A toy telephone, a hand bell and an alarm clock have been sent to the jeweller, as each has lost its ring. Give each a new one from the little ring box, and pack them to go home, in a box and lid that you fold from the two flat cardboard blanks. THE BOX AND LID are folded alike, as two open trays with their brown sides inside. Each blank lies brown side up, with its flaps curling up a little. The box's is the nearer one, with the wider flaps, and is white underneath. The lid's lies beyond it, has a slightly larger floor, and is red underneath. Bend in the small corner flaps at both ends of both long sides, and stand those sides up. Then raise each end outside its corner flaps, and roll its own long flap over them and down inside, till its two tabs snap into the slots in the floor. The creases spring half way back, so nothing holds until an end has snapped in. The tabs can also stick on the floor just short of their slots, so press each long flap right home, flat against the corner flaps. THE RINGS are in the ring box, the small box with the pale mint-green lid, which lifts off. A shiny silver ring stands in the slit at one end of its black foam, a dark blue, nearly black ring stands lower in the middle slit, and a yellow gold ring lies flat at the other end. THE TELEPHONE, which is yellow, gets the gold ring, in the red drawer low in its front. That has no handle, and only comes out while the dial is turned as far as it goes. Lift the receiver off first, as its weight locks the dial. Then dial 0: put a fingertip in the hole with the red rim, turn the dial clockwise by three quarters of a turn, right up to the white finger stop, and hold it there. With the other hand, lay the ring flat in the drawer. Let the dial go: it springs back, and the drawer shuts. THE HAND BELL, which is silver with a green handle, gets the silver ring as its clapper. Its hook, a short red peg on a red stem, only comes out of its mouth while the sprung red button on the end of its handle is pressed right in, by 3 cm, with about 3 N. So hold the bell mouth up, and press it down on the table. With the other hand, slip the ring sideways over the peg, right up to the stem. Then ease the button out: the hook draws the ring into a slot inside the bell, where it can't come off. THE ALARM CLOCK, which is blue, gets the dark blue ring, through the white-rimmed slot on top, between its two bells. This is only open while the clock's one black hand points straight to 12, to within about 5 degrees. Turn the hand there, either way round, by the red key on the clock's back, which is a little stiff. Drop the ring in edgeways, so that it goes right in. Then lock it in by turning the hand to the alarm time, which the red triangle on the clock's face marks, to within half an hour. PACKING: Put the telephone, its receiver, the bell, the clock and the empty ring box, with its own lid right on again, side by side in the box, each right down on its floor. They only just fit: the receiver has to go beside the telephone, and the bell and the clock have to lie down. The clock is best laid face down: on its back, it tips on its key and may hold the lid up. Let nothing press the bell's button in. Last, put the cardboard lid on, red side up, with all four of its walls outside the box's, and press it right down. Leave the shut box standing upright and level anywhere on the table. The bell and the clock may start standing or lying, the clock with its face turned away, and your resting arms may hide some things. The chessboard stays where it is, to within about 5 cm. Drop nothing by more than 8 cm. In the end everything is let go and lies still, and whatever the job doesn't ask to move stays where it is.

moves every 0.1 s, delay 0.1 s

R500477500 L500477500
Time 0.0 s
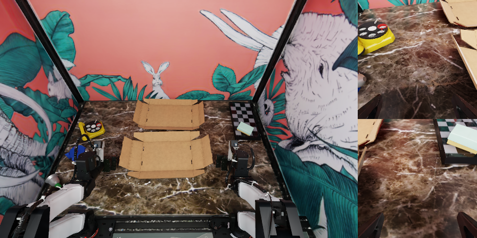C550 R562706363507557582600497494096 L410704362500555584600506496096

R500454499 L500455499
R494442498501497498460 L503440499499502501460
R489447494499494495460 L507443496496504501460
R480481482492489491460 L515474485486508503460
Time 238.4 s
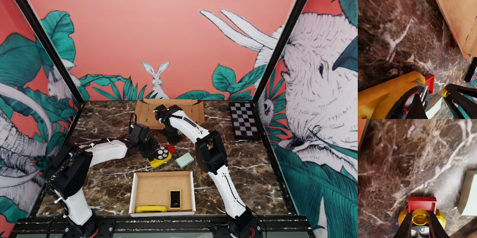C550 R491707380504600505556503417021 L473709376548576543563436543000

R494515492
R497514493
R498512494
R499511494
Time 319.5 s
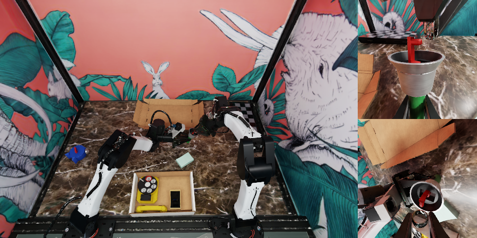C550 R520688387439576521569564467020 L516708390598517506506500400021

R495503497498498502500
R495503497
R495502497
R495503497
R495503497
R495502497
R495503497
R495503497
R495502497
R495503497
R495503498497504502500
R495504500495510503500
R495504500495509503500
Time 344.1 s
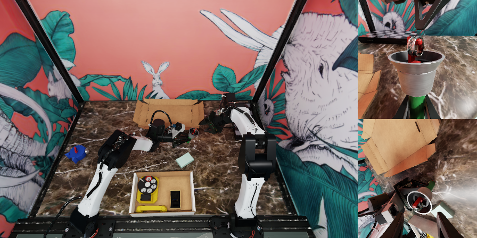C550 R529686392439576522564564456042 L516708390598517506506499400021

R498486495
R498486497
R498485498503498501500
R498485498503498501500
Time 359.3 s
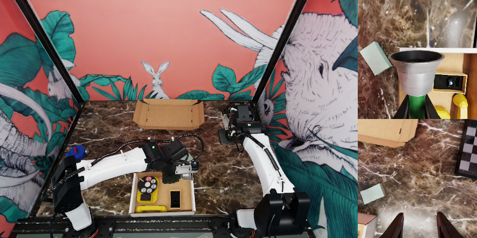C550 R551673368491586550598500518042 L499692329532594510505509400021

L490517496498501508490
L493509498499501505490
L496503499
L497502499
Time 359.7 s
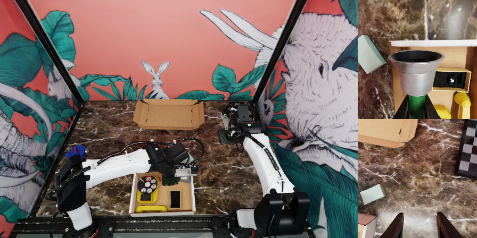C550 R551673368491586550598500518042 L497696328526596508503508400021

L497502499
L497502499
L497502499
L498502499
L498501499
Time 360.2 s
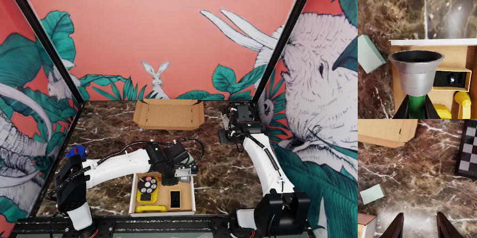C550 R551673368491586550598500518042 L497696328526596508502508400021

hold
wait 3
L500511501
L499521503
L499530505
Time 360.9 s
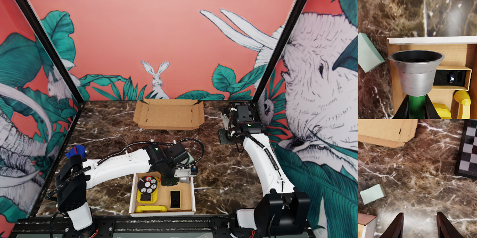C550 R551673368491586550598500518042 L496697328525597508502507400021

L501532508
L505520509501499497490
L510514511502499496490
L511511513502499495490
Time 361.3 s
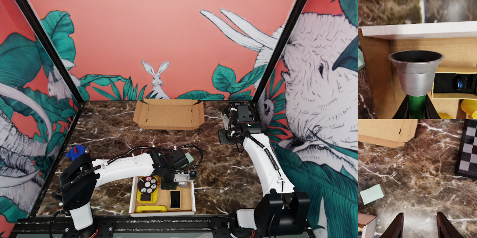C550 R551673368491586550598500518042 L495707327521597506501506400021

L510512513501499496490
L507512512501499497490
L505508509
L504506506
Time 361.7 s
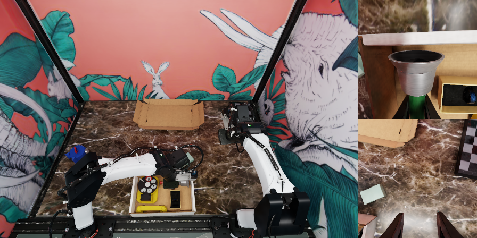C550 R551673368491586550598500518042 L497710329523597507501507400021

L503507505
L502509505
L502511505
L502510505
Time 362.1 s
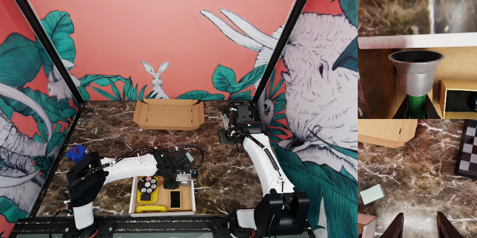C550 R551673368491586550598500518042 L498713330524597507501507400021

L502506505
L502505505
L501504504
L500504504
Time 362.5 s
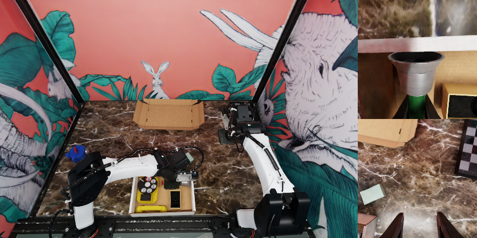C550 R551673368491586550598500518042 L498714330525597508501508400021

L499504503
L499504503
L499504503
L499504503
L499504503
L499504503
L499504503
L499503503
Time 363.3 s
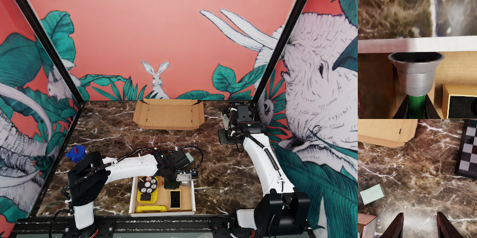C550 R551673368491586550598500518042 L498714330526596507501507400021

L500503502
L500503502
L500503502
L500503502
L500502502
L499502501
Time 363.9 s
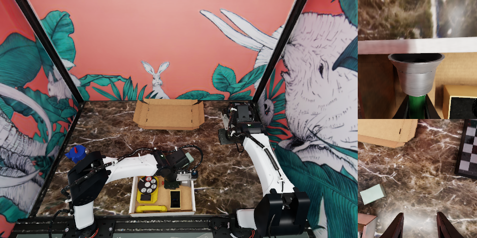C550 R551673368491586550598500518042 L499714330526596506501506400021

L499502501
L499502501
L499502501
L499502501
L499502501
L499502501500500501514
L499502501500500501508
L499501501500500501507
L499496498
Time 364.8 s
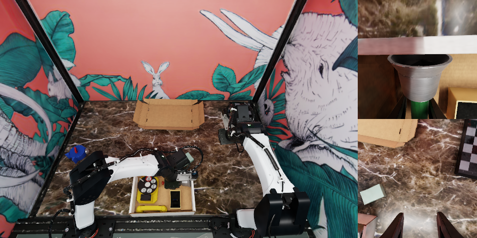C550 R551673368491586550598500518042 L498716332524597508502508400030

L500492497
L500492497
L500492497
L500492497
L500492497
L500472496
L500452497
L499434498
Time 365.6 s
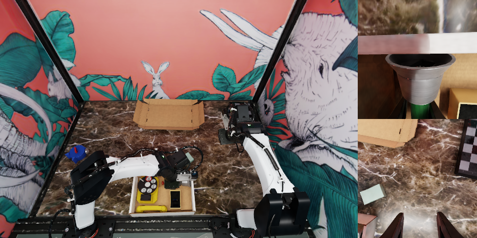C550 R551673368491586550598500518042 L498716331523597507502507400029

L500421499500499497500
L482434500499495498500
L465454501497490501500
L461474500496489503500
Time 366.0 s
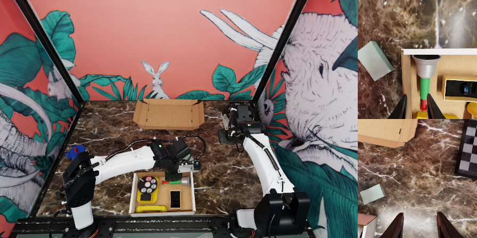C550 R551673368491586550598500518042 L499697334527596510504510401029

L457486501495487504500
L457491502495486503500
L453492504495484503500
L465489503497488501500
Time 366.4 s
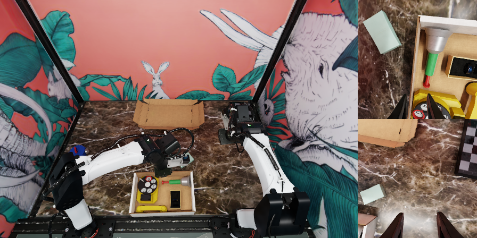C550 R551673368491586550598500518042 L486695337521597510517506402029

L467488503498487500500
L465490503498486500500
L460491505497484500500
L456490508497481500500
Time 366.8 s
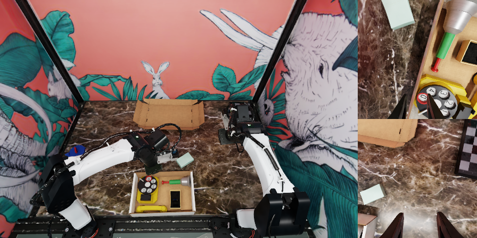C550 R551673368491586550598500518042 L475695340518598511531505405029

L456490508497480500500
L463491503498483500500
L463491503497483500500
L461491503497482500500
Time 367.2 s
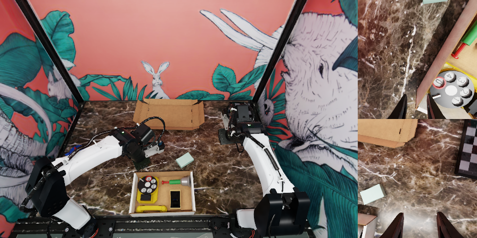C550 R551673368491586550598500518042 L463694345515598512548503412029

L464492503497483500500
L463492502497482500500
L462492502497481500500
L467492501497484500500
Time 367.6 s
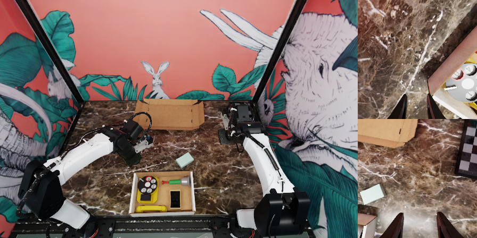C550 R551673368491586550598500518042 L450694349512598513565502424029

L464492502497482500500
L464492502497481500500
L471492500498484500500
L468492501497482500500
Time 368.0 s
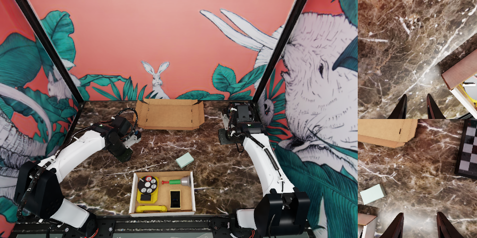C550 R551673368491586550598500518042 L438694353508599512579501438029

L466492501497481500500
L472492500498484499500
L469492502498482499500
L468492504497481499500
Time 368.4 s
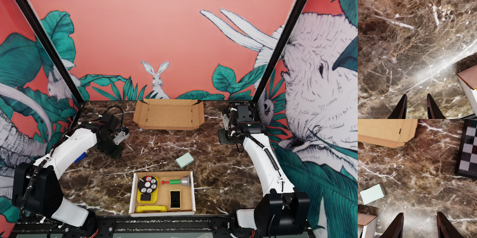C550 R551673368491586550598500518042 L426695355505599512589501454029

L474492503497484500500
L470492506497483500500
L469493507497483499500
L472493506497484499500
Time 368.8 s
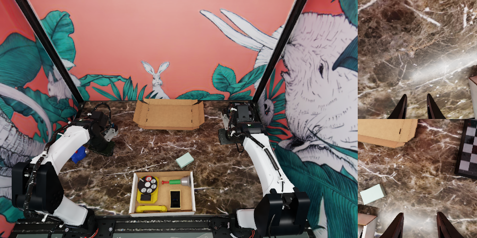C550 R551673368491586550598500518042 L416694358503599511596500471029

L468493506497482499500
L468492507497482499500
L472492506497484499500
L469493507497482499500
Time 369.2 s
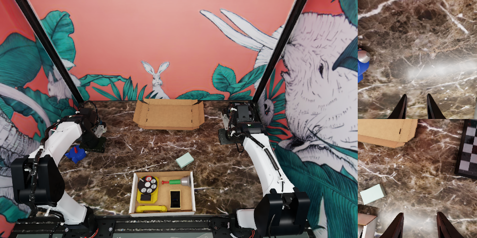C550 R551673368491586550598500518042 L404694361501600509599500490029

L468493506496481499500
L472493505496483499500
L469493505496483499500
L468493505496484499500
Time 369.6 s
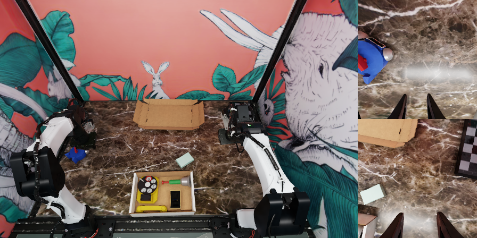C550 R551673368491586550598500518042 L394694365500600507600499506029

L464493507496483499500
L462494507496482499500
L465494505496484499500
L471494503496486498500
